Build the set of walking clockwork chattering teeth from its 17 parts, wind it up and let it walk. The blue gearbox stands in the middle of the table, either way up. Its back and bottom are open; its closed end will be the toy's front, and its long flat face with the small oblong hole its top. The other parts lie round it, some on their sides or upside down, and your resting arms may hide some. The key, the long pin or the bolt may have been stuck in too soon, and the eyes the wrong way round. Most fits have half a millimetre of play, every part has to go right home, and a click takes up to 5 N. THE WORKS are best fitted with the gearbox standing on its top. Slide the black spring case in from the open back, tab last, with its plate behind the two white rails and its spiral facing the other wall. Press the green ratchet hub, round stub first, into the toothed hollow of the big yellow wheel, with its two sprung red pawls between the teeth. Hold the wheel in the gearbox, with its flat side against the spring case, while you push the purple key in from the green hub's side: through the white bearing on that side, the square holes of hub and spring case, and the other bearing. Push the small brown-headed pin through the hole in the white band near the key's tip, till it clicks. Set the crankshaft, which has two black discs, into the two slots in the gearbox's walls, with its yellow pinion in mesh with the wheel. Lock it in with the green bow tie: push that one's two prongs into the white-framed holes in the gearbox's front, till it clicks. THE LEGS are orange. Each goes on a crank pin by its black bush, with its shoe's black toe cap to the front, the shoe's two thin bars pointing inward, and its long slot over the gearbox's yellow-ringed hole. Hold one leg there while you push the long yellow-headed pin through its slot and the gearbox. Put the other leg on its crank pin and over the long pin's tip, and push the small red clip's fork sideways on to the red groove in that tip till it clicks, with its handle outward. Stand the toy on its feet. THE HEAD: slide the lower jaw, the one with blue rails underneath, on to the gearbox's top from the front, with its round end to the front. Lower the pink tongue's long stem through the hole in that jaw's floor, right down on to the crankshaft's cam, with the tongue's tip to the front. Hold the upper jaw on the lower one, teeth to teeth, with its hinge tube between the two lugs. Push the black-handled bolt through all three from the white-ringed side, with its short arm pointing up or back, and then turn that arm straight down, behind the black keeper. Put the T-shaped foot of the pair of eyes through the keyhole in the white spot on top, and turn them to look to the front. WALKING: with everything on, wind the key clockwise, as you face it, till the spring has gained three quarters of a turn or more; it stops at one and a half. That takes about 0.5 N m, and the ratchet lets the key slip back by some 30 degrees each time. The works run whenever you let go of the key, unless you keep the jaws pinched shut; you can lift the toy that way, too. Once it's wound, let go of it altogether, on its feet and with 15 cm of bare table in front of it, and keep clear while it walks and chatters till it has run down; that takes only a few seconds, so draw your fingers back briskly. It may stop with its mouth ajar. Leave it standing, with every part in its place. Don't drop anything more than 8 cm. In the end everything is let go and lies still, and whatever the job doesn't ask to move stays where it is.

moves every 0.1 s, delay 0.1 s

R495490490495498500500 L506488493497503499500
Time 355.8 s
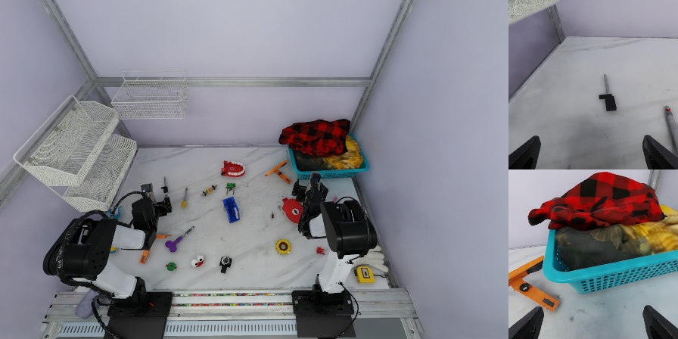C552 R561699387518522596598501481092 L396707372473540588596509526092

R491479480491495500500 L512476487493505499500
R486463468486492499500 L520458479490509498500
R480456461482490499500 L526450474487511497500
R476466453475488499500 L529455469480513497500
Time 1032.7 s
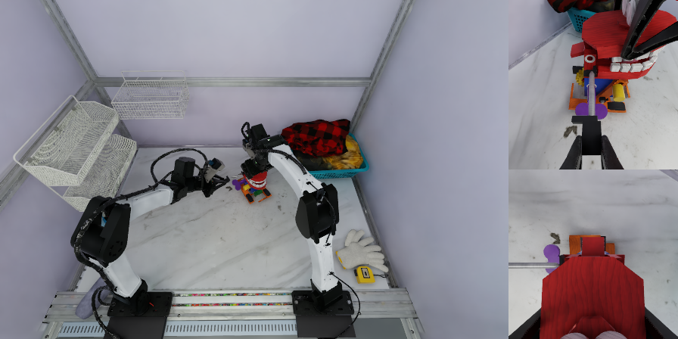C552 R502685389481593533585499553080 L471690381574551544552499415017

L500491503503500499490
L500494501
L499497499
L498500498
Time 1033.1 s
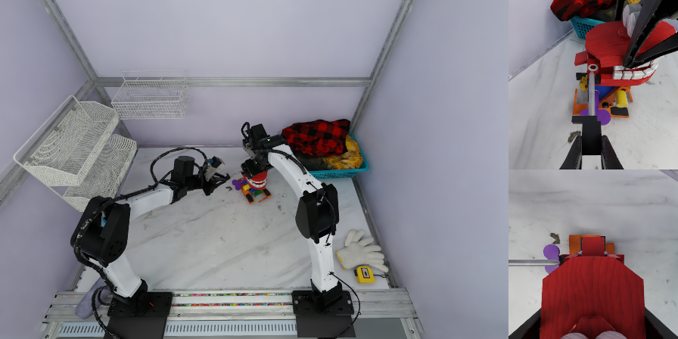C552 R502685389481593533585499553080 L472688382574548546552502415017

L499501498
L499503498
L499504498
L499504498
L500503498
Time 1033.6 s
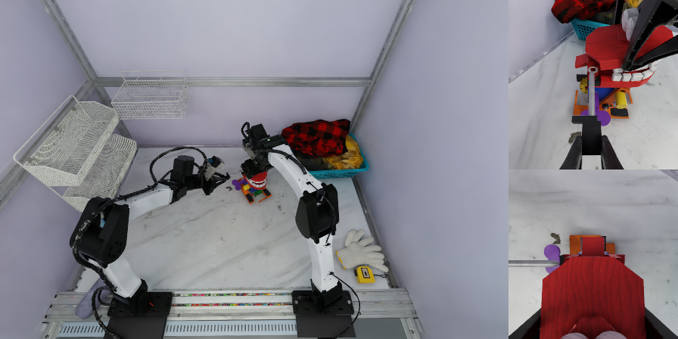C552 R502685389481593533585499553080 L472687382574548547552502415017

L500503498
L500502499
hold
hold
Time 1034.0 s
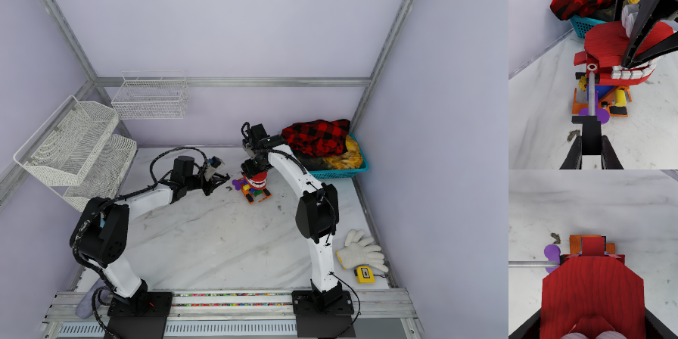C552 R502685389481593532585499553080 L472688382574549546552501415017

hold
L501499501
L503499502498500501490
L503499503
L503501502
L503506500
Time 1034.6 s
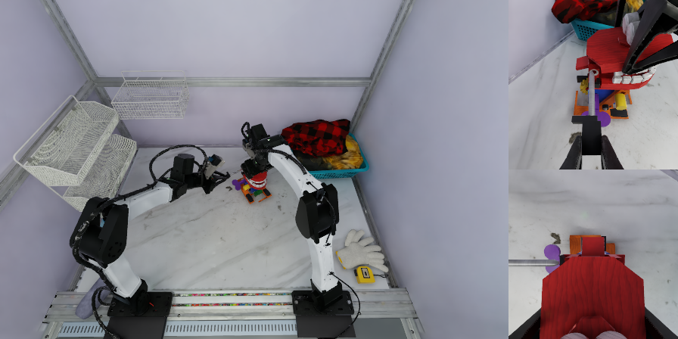C552 R502685389481593532585499553080 L472686383574549546552501415017

L503509499
L504509501
L505508502
R498500498 L505508503499500501490
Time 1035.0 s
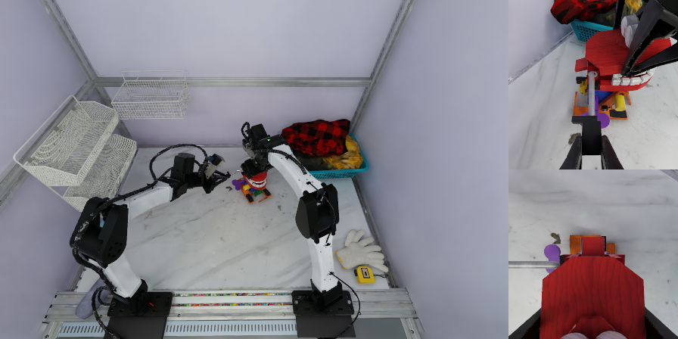C552 R502685389480593532585499553080 L472685383574549546552501414017

R496500497499499501490 L505509502
R496500497 L504510502
R496500497 L503511502
R496500497 L502512502
